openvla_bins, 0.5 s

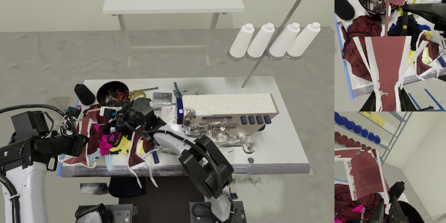R -248 -9 665, -97 -21 14, 21 -98 -4, 11. L -306 99 609, 12 0 99, 97 19 -12, 31. Camera 816, 0 -47 -88

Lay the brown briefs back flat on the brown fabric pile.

129 144 131 69 124 131 30 129 125 129 128 127 126 55
